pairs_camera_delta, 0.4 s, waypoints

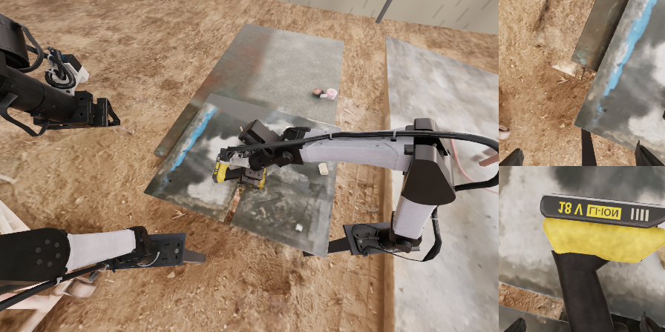R -29 16 619, -54 28 79, 7 -92 38, 80. L -369 -106 429, -5 7 100, 100 -7 5, 82. Camera 648, 2 -49 -87

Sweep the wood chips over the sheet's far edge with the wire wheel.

R: position x=-12 y=+5 z=+24 rotation rx=+0.4 ry=+1.1 rz=+1.1 grip=-9 | L: position x=+0 y=+0 z=+0 grip=+1
